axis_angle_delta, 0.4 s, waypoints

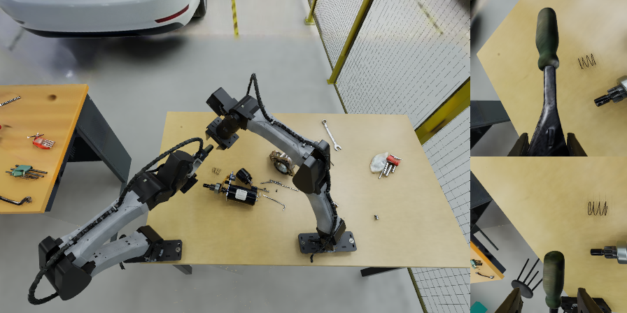R 325 84 213, 14 45 -88, -58 -68 -44, 46. L 231 173 194, 68 -16 -72, -61 -67 -43, 32. Camera -185 38 957, 52 -3 -86, -5 -100 1

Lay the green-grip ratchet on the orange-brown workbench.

right position: 4.8 -6.2 2.5; rotation: 0.60 -0.80 -0.01 4.6; gripper: 4.7
left position: 2.0 14.8 0.1; rotation: -0.24 -0.23 0.94 20.7; gripper: 0.0
